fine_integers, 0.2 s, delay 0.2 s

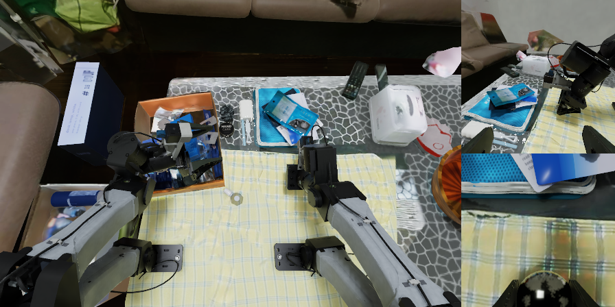R 241 -211 35, 47 1 -88, 0 -100 -1, 47. L 259 34 213, 27 -96 -1, -96 -27 2, 84. Camera 51 -5 698, 36 -1 -93, -1 -100 0
24099,-21122,3488,-30389,90,-7666,4714,25921,3443,21276,14264,-10578,13800,8367

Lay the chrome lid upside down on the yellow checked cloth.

23421,-21180,2738,-30571,159,-7381,4236,25692,3575,21818,14092,-10650,13883,8482
